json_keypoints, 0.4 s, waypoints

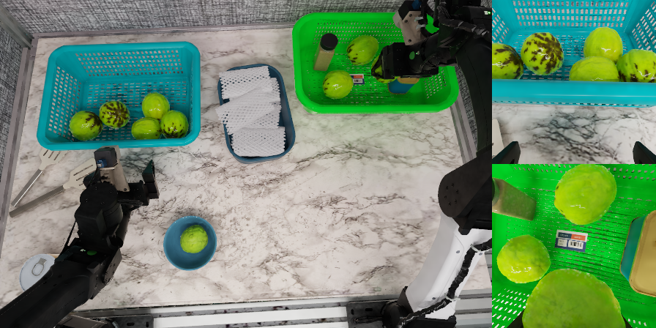R 529 -339 128, 33 17 -93, 8 -98 -15, 58. L 346 251 78, 87 1 -50, 1 -100 0, 92. Camera 143 5 750, 28 -2 -96, -5 -100 0
{"right": {"points": [489.3, -359.1, 239.1, 525.4, -300.3, 133.6, 531.8, -376.9, 121.7]}, "left": {"points": [241.8, 249.9, 138.5, 346.3, 195.0, 78.4, 345.1, 307.2, 78.6]}}

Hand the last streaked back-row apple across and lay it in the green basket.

{"right": {"points": [492.9, -358.4, 213.9, 533.2, -318.6, 106.5, 536.3, -355.2, 100.6]}, "left": {"points": [249.9, 249.6, 124.7, 354.6, 194.4, 64.9, 353.2, 307.2, 64.8]}}
